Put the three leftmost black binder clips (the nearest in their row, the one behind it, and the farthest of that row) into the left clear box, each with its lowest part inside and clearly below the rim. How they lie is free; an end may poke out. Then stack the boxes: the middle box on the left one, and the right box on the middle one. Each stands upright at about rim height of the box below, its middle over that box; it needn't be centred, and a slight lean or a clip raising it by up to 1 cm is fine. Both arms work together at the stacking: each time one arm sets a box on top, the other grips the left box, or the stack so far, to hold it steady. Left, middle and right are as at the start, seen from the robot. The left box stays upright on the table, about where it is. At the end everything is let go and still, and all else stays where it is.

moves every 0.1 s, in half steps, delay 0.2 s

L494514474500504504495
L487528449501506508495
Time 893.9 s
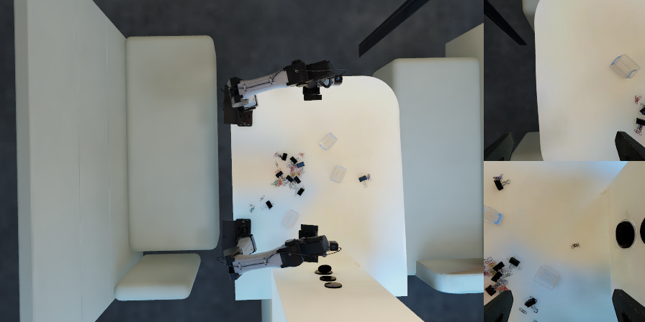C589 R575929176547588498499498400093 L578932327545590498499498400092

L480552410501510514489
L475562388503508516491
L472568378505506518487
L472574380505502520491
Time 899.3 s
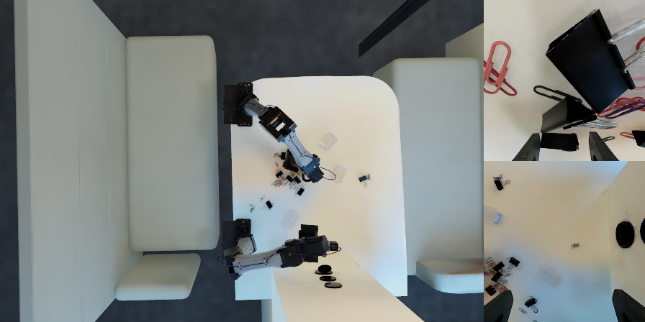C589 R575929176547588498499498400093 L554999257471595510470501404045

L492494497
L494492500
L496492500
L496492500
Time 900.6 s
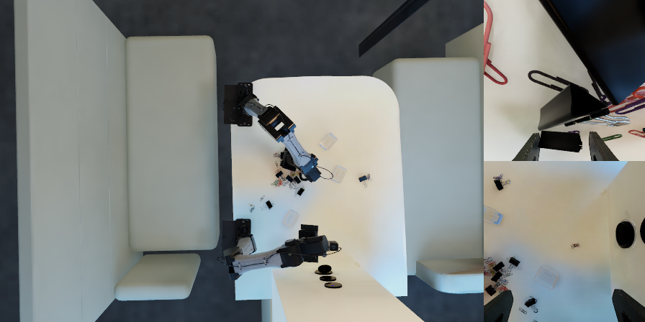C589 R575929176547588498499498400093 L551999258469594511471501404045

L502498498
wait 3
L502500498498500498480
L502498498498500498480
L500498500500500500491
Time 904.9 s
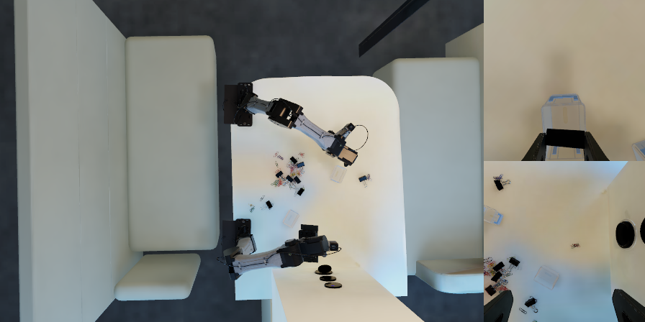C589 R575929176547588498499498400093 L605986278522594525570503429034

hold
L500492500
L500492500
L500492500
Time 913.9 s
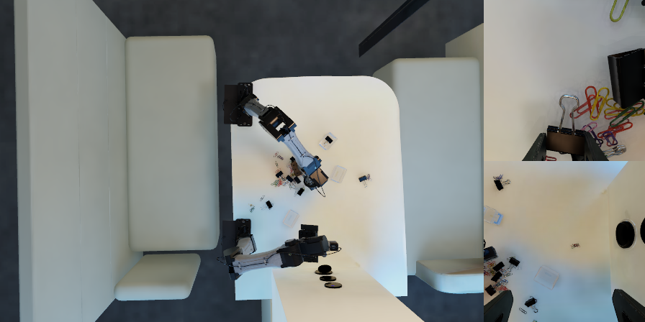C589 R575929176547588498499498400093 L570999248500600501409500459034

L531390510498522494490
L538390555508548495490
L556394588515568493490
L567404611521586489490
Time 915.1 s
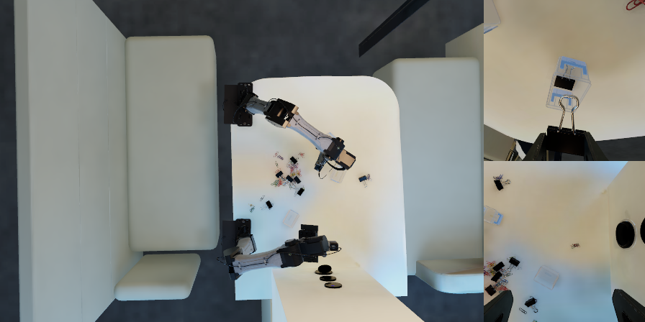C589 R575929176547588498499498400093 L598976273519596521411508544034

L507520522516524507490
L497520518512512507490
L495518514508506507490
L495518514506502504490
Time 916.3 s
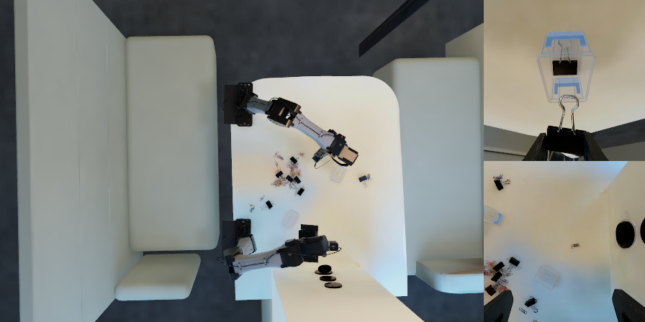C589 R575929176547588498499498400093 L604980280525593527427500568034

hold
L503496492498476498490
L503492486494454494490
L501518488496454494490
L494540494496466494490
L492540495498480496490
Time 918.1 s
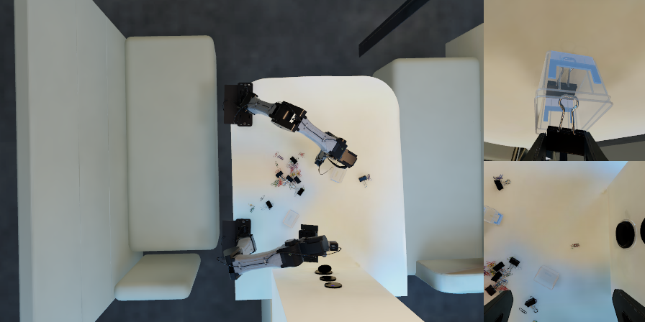C589 R575929176547588498499498400093 L602989280518593533414499550033

hold
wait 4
L500498500500500500514
L500498500500500500510
L500498500500500500506
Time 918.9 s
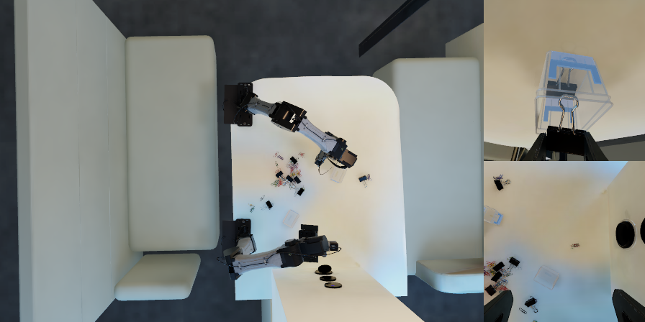C589 R575929176547588498499498400093 L602989280518593533413499550035

hold
hold
hold
L505452490492502495500
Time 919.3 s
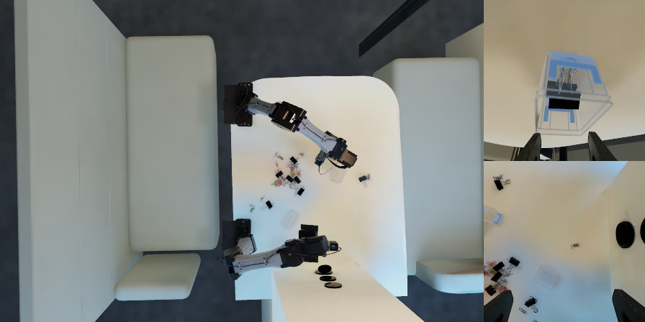C589 R575929176547588498499498400093 L602989280518593533413499550043

L507408482485502489500
L461434455461514507500
L410472432440524526500
L365510415427534549500
L352530400420540561500
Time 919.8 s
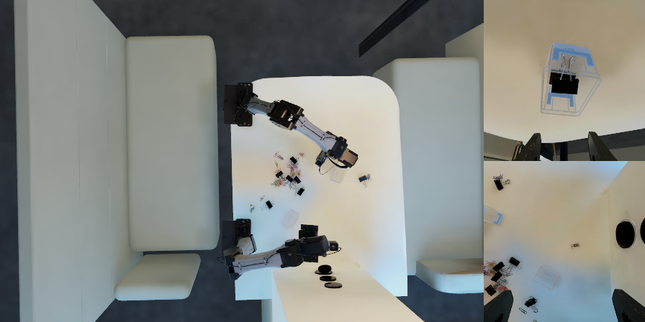C589 R575929176547588498499498400093 L600982278517595526414502551043

L355530394418540565500
L357518392418538563500
L384508406430530553500
L409504422443524544500
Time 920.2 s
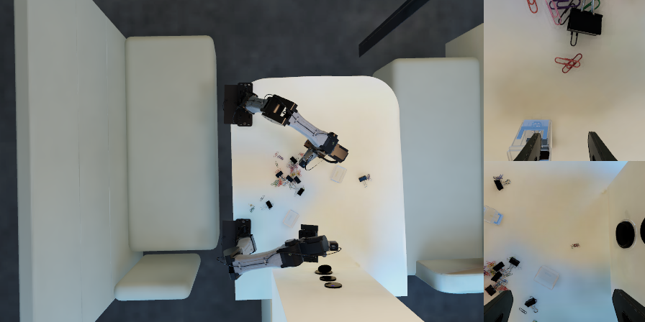C589 R575929176547588498499498400093 L579988268490599494423496564043

L445496446458514527500
L466498466473508518500
L479500479483506511500
L485502483487504509500
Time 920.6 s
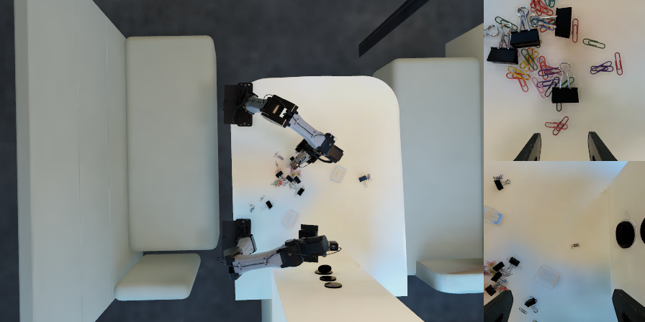C589 R575929176547588498499498400093 L567990259470592474431498572043

L487502487489504507500
L487504487489504507500
L489504491494502506500
L492504493496502506500
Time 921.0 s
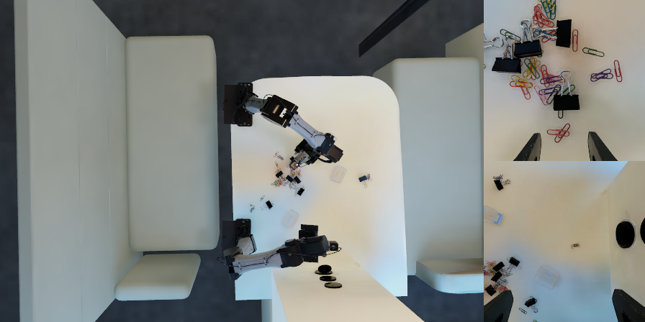C589 R575929176547588498499498400093 L566989258468590470432500573043

L496504498
L498504500
hold
hold
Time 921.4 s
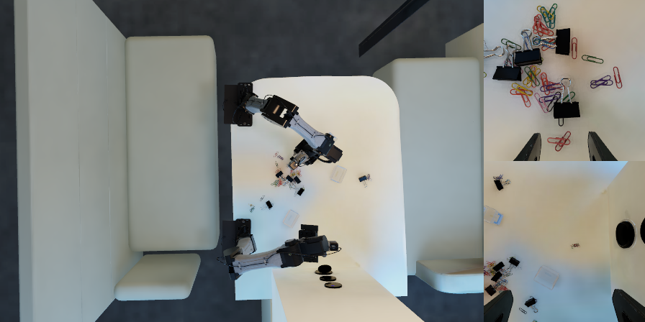C589 R575929176547588498499498400093 L565989257465588468432500574043

hold
L494528498
L484554493502502498500
L478560493
L478554495504502504500
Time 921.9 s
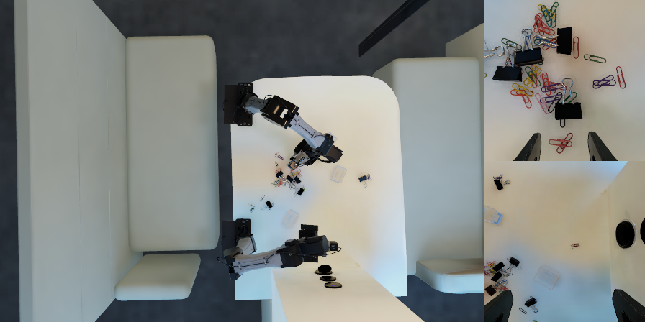C589 R575929176547588498499498400093 L565990256466588467433501574043

L490530499
L496512502
hold
hold
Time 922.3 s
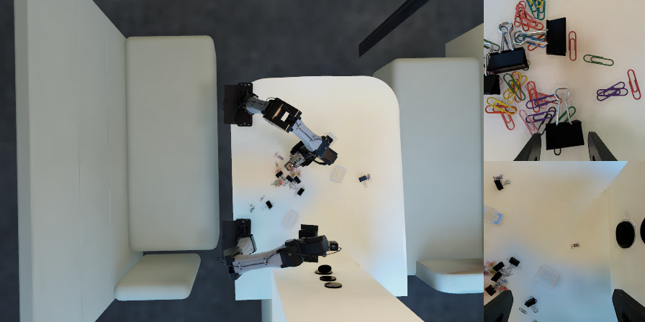C589 R575929176547588498499498400093 L562999255464588469435500576043

hold
L502500500502496500482
L502500500502496500482
L500500500502498500491
L500500500500498500493
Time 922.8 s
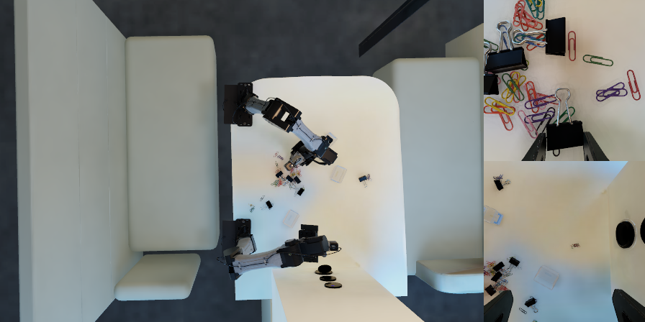C589 R575929176547588498499498400093 L562999255464588469435500576034

L502500500500500498493
L500500500500500498493
L515466491496500494490
L527432482493500487490
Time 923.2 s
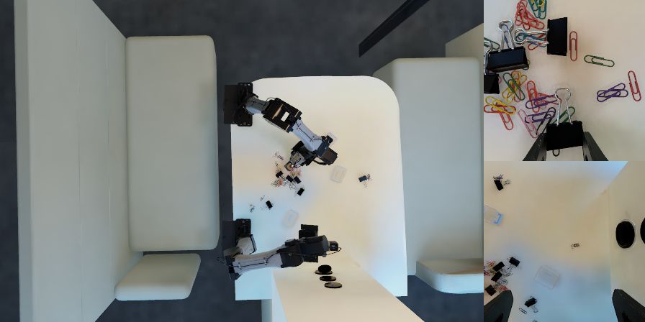C589 R575929176547588498499498400093 L562999255464588469433500575033

L537412484495480486490
L543400491495458486490
L540416507501428490490
L539438519507406492490
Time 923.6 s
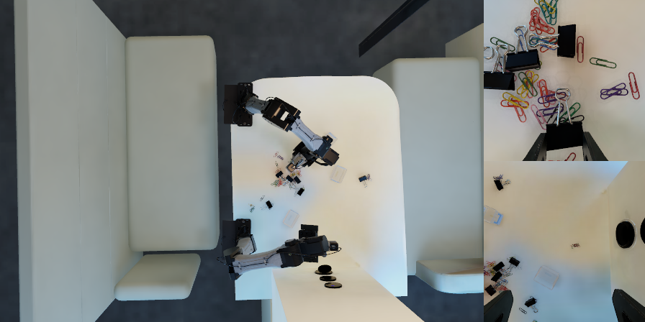C589 R575929176547588498499498400093 L564995254467588467430501572033

L538456531510390499490
L538466539514382505490
L546464537514378505490
L550462537512374505490
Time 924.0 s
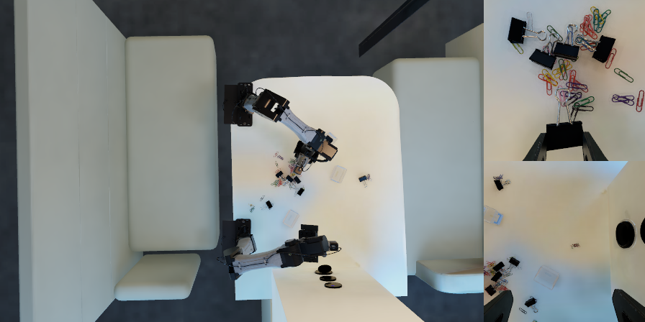C589 R575929176547588498499498400093 L569987254487590458407504537033

L560450534508374503490
L566438530504374498490
L564448530506374500490
L564456528508374503490
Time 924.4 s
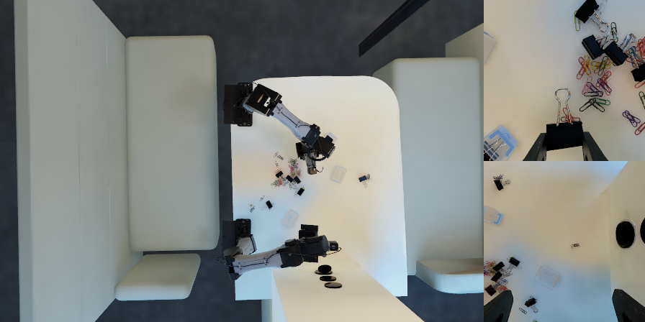C589 R575929176547588498499498400093 L575983258508592462402500479033

L564452528506374500490
L564454530506372500490
L562460532506372504490
L562464534506374504490
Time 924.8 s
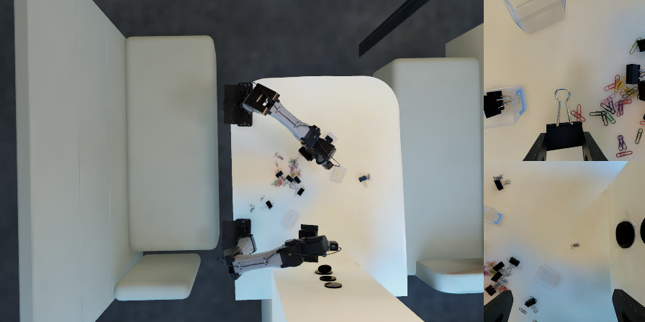C589 R575929176547588498499498400093 L582979261522595476431497428033

L564462532504374500490
L564460532502374498490
L562460534500374498490
L562460532500376498490
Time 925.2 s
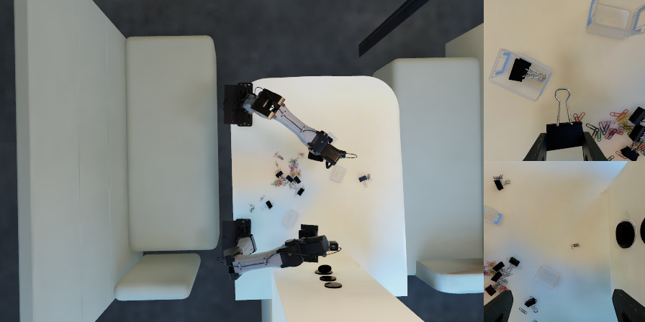C589 R575929176547588498499498400093 L588976264522597494484498401033

L562484536498378496490
L564506536496380494490
L540536539502402500490
L524554538506422502490
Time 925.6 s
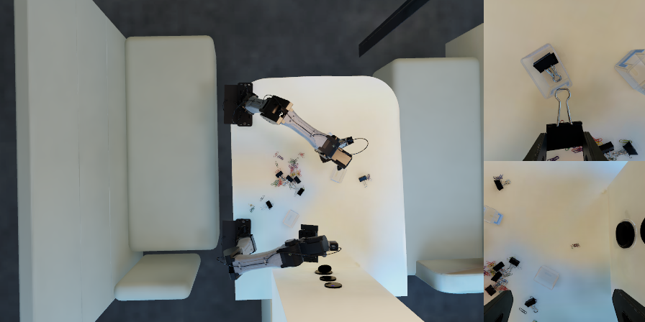C589 R575929176547588498499498400093 L594973267516599506541499409033

L516534529508450501490
L512514525506472496490
L511502521506484494490
L511498521506490494490
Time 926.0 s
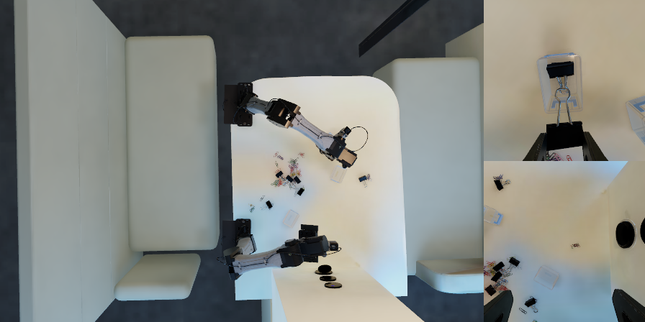C589 R575929176547588498499498400093 L597981270509599510571501429033

L511496521508494497490
L513496521508496497490
L511496519506498496490
L509496513506498496490
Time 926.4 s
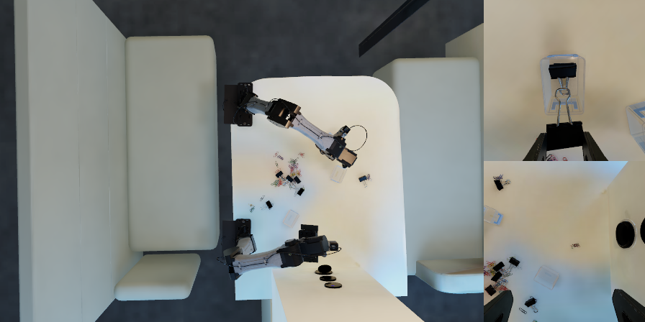C589 R575929176547588498499498400093 L597981270509599511574501433033

L504496506
L502498502
L504498498
L502498496
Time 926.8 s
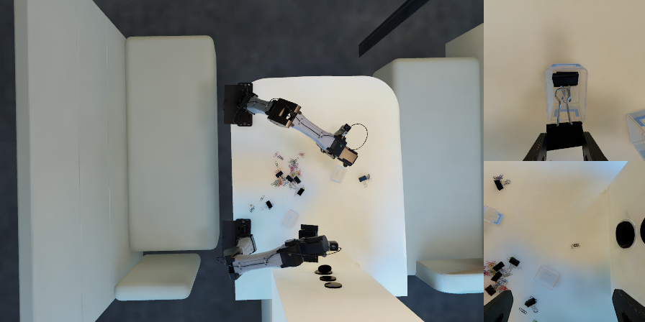C589 R575929176547588498499498400093 L598981272511598514575501434033

L502498496
L502498496
L502498496
hold
hold
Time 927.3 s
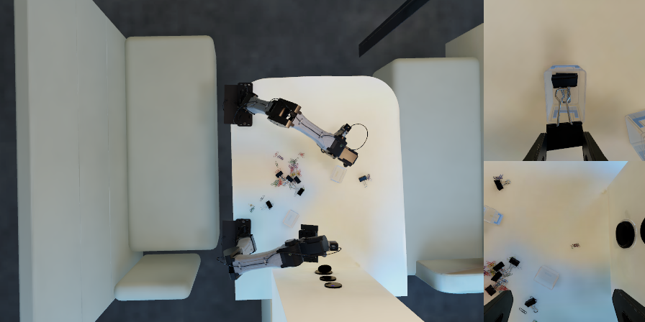C589 R575929176547588498499498400093 L599981273511598514575501434033

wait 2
L504506504496508498490
L509514511496516494490
L501538514498516500490
L489554517504512506490
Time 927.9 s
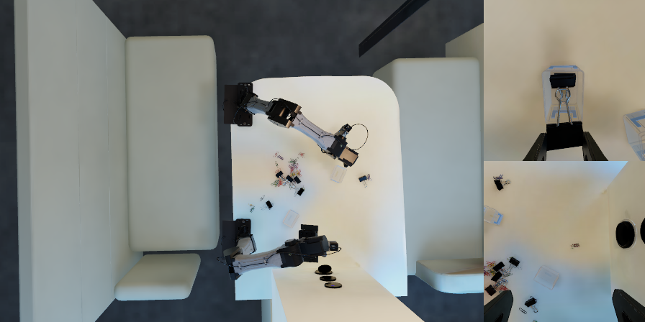C589 R575929176547588498499498400093 L599981272512598514575501434033

L489534513502508506490
L489520509502506506490
L491514507
L491514507
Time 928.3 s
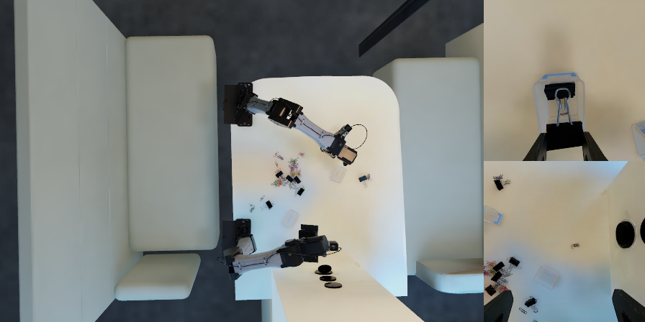C589 R575929176547588498499498400093 L600987273513598513571500430033

L491514507
L491514507
L491512507
L494508504
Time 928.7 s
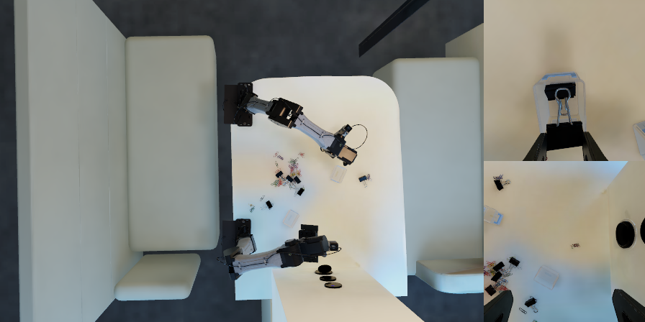C589 R575929176547588498499498400093 L600987273513598513570501429033

L496504500
hold
hold
hold
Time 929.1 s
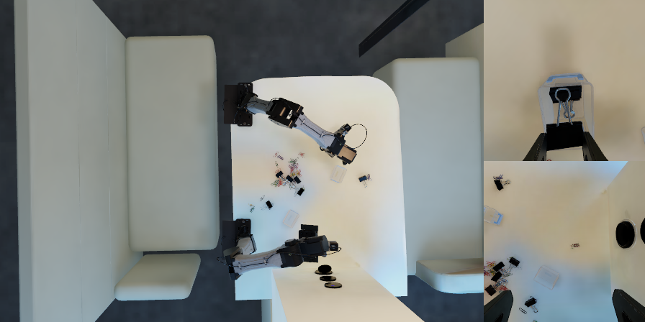C589 R575929176547588498499498400093 L599989274511598514570502428033

hold
hold
L500498500498500498514
L500498500498500498511
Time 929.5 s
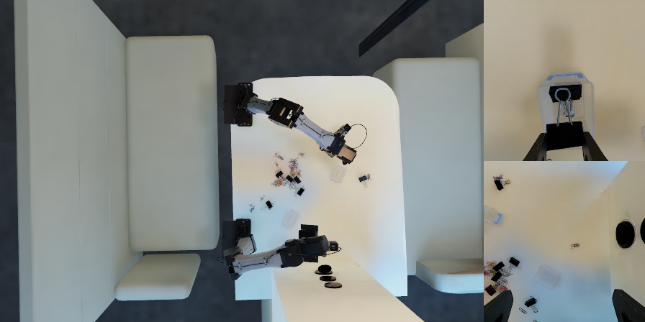C589 R575929176547588498499498400093 L599989274511598514570502428033

L500496500500500500506
L502492500
L504492498
L504492498
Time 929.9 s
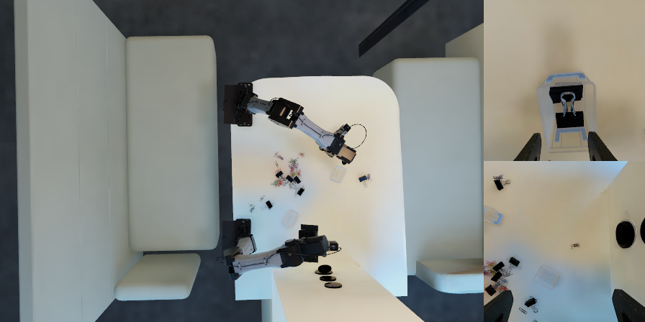C589 R575929176547588498499498400093 L599990274511599513570502428043

R513516523500504498500 L514468495494498496500
R523530546500508498500 L525444492490498493500
R541558579500518498500 L534448504476490506510
R554580596500528500500 L535466520462486522510
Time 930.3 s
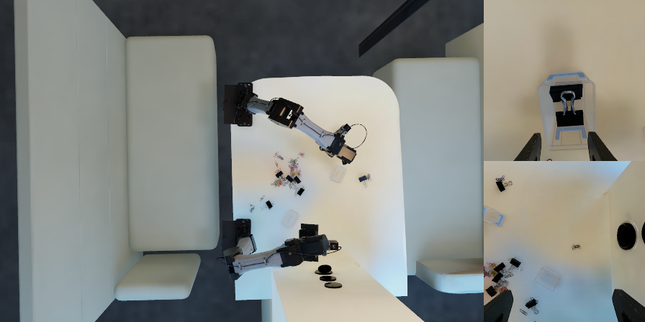C589 R576929178548588499500498400093 L599988274510599513570502429043

R563588608500534498500 L532490532451482537515
R565584609500540494500 L528510530445482544511
R565580607501542490500 L525516518437484544515
R565580605501542490500 L525508510431484540511
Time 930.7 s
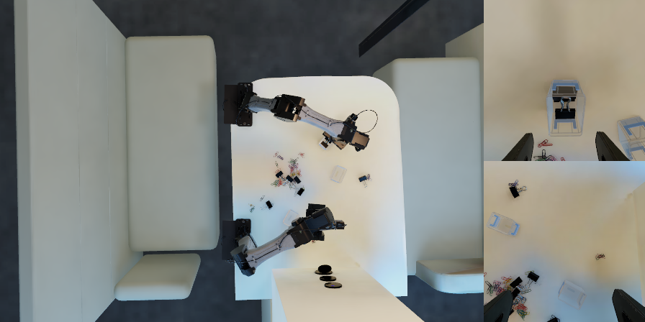C589 R585941197549587497495499400093 L605981281499600497577499437060

R569574609501542488500 L524512502436488532511
R573564613503540484500 L526522498440490524507
R573562615503538480500 L511538489457494519505
R573564615503538480500 L495546484469496518500
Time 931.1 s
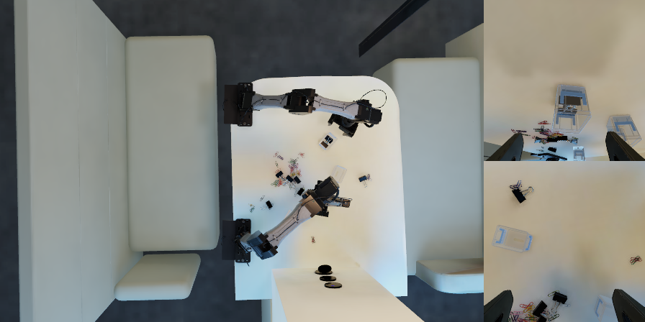C589 R594958216547587487480496402093 L608983289479592468584501446077

R564580598503534482500 L491532481481500513500
R553596580503528484500 L489522483487500509500
R533590546501522490500 L493520489491500507500
R522574528499516492500 L493518491493500508500
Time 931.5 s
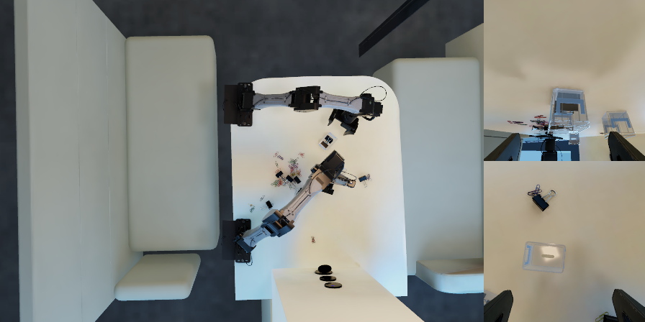C589 R604970234549585481468497405093 L609987288474586456586500448080

R513536513499512492500 L494516494496498506500
R511508509501508490500 L496518494496498506500
R511494509501506490500 L494516496498498506500
R509494509501504490500 L498510498
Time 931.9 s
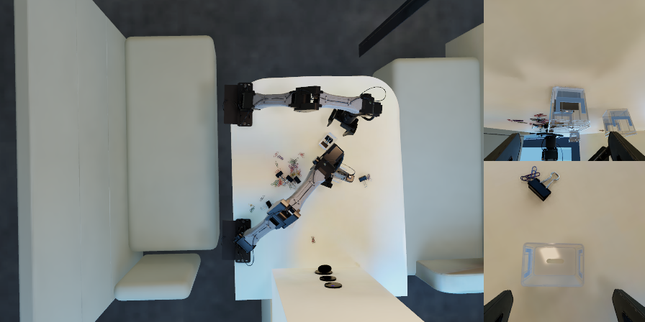C589 R607985239547585476460496408093 L608988287472584454585500448080

R509494509501504492500 L498506500
R508496507499502492500
R506498506498502494500
R504502502
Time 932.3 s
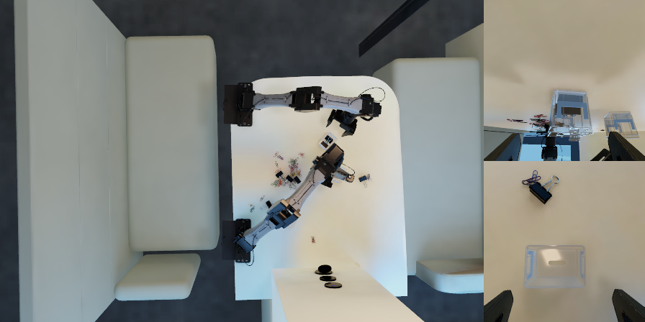C589 R607985240549584476459498409093 L608990287471583453586501448080

R504502502
hold
hold
hold
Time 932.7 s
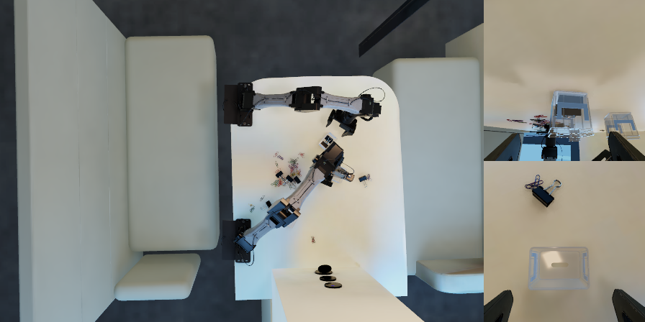C589 R608985240551583475458498409093 L608990287471583453586501448080

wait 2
R506522498 L500500494500500496500
R514544499 L499502486499500492500
R525564492 L493508482
R526582478494500506500 L490502475
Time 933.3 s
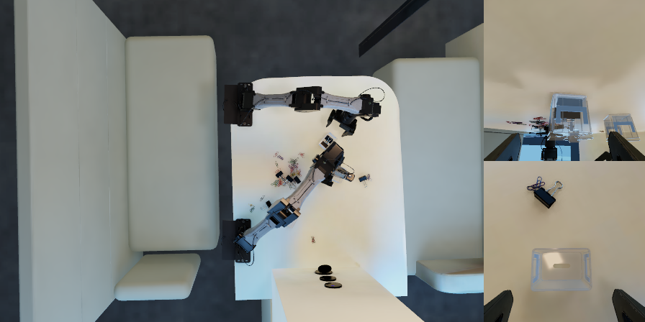C589 R609985241552582476458500409093 L608992287471583453586500448080

R518578469491498509500 L490502475500500498500
R515572463491498511500 L490508473500500500500
R502574464491500515500 L495496478
R492574467491500519500 L497488484
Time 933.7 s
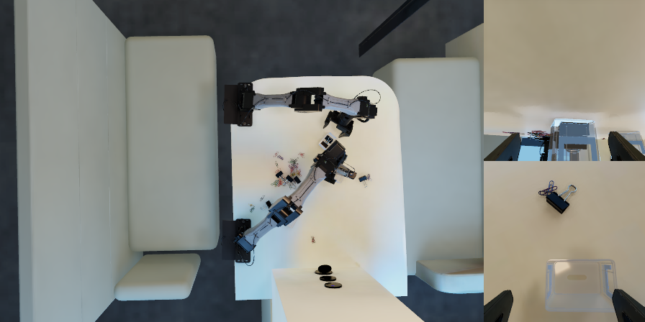C589 R614989243557580478459505409093 L606999286470583453586502449080

R488574471493500520500 L495486486
R488572471493500520500 L495486486
R486572471493500520500 L495486486
R486572471493500520500 L495486486
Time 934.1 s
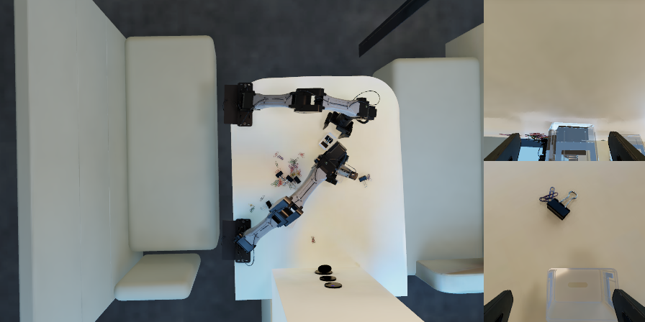C589 R615989243558579478459505409093 L606999285471583453586502450080

R486570475495500520500 L497486488
R487556479497500518500 L499488492
R492518493499500508500 L502488496
R492516497501500508500 L504488500
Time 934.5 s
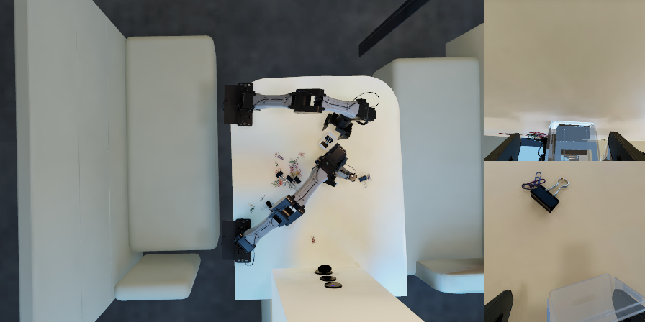C589 R615995239554580475459499409092 L605999284470583453586503449080

R492516497502500506500 L504490502
R492516497502500506500 L506490502
R492516497502500506500 L504492502
R492516497502500506500 L504496502
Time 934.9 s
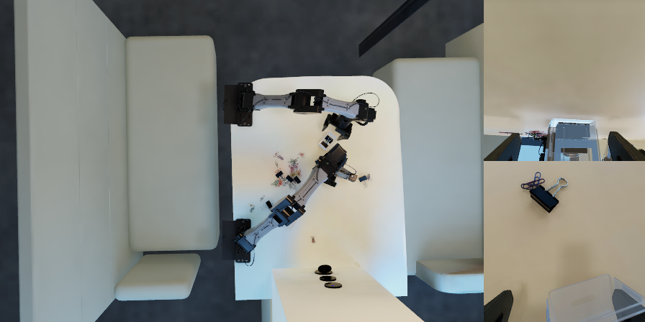C589 R615996239554580475459499409092 L605999283470583453586502449080

R492516497502500506500
R492516497502500506500
R492516497502500506500
R492516497502500506500
R498510500499500512500
R504504504499500518500
R511502511500500524500
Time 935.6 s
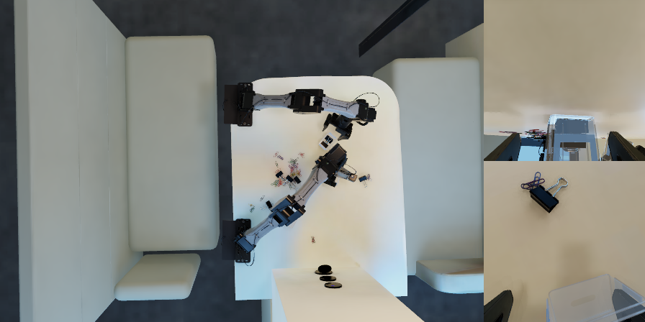C589 R615996239553581474459498409092 L605998283471583452586501449080

R513498517504500526500
R513492519506500526500
R511488519511496521500
R513480523514494505500
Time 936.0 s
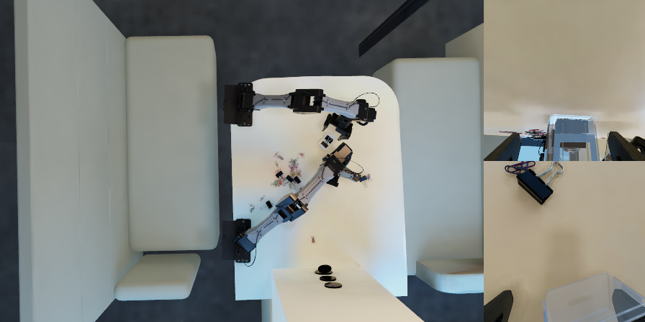C589 R615998238538587469459486410092 L605998283471583452586501449080

R509478521512494499500
R505478518508494497500
R503478518506496496500
R503478516506496496500
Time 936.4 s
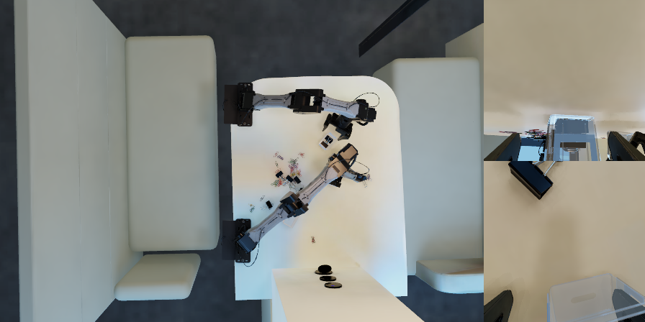C589 R616999238531591471460485410092 L605998283471583452586501449080

R503478516506496494500
R501480514504496496500
R501480508
R504482504
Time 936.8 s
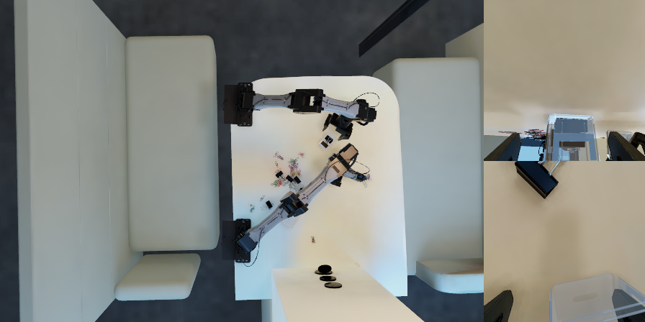C589 R616999239531591473460487409092 L606998283471583452586501449080

R504486500
R502488498
R502490498
R502492498
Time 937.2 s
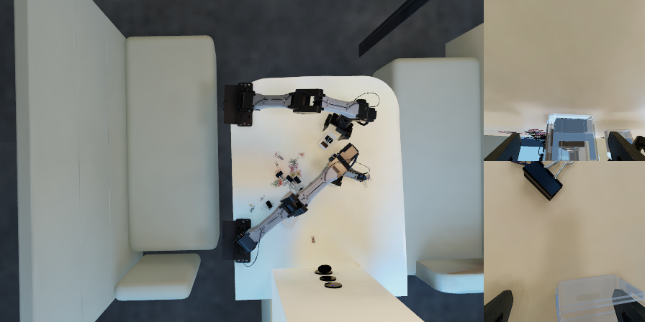C589 R616998240532591475461489409092 L606998283471583452586501449080

R504492498
R504494498
R502494498
R502496498
R502496498
hold
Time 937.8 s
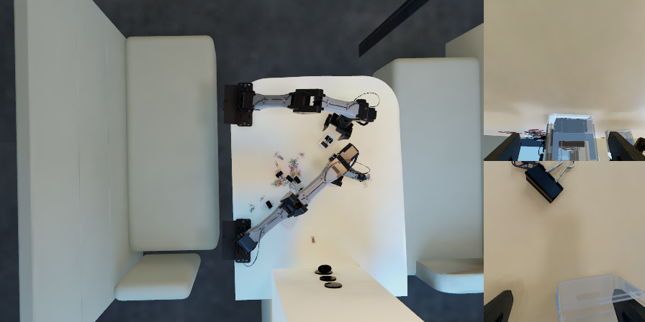C589 R617997240533591475461489409092 L606998283471583453586501449080

hold
R496460506505500490500
R484422507505500486500
R487428509507500486500
R495456514509500489500
